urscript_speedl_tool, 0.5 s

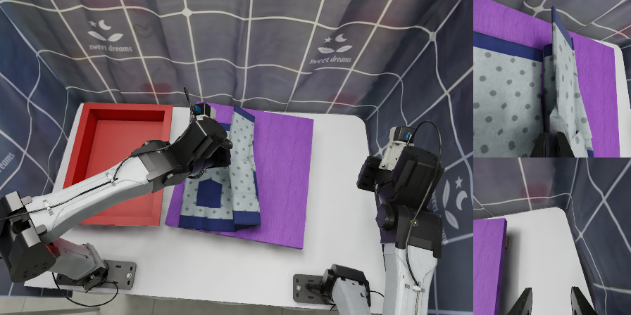R 333 667 284, 18 66 73, 97 0 -24, 36. L -19 724 345, 41 74 54, 89 -44 -9, 11. Camera 920, 2 91 40, 100 -2 0

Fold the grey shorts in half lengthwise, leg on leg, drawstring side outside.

speedl(in_tool([0.000, 0.000, 0.000, 0.00, 0.00, 0.00]), a=5) # right
rq_move(157) # right
speedl(in_tool([-0.029, -0.178, 0.039, -0.82, -0.01, -0.63]), a=5) # left
rq_move(255) # left
